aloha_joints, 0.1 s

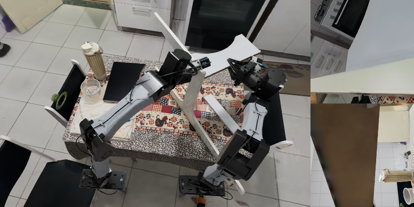R joints -29 92 71 28 -71 98, 435 -290 348, 75 66 3, 0 5 -100, 14. L joints -46 105 115 -37 -19 42, 405 -108 360, 82 -38 -43, -57 -42 -71, 6. Camera -103 -14 925, 49 2 -87, 6 -100 1
[-0.799, 1.826, 2.010, -0.652, -0.324, 0.738, 0.07, -0.511, 1.609, 1.232, 0.484, -1.234, 1.710, 0.15]

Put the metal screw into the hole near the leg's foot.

[-0.800, 1.826, 2.010, -0.652, -0.325, 0.738, 0.03, -0.511, 1.609, 1.232, 0.484, -1.234, 1.710, 0.09]
